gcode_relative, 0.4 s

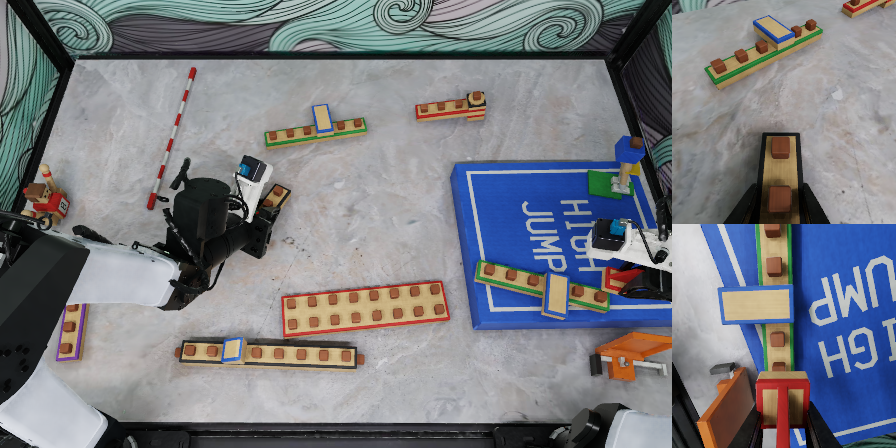R 213 -385 121, 5 25 -97, 96 -29 -3, 30. L 371 124 37, 71 -40 -58, -48 -88 2, 31. Camera -3 7 717, 45 0 -89, 0 -100 0

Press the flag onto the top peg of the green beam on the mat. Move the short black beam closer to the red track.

T1 G91 G1 X-4.6 Y-0.3 Z-17.2 A0.0 B0.0 C0.2 S17.7
T2 G91 G1 X-10.4 Y-5.6 Z-16.9 A-0.2 B-0.4 C-2.1 S17.1
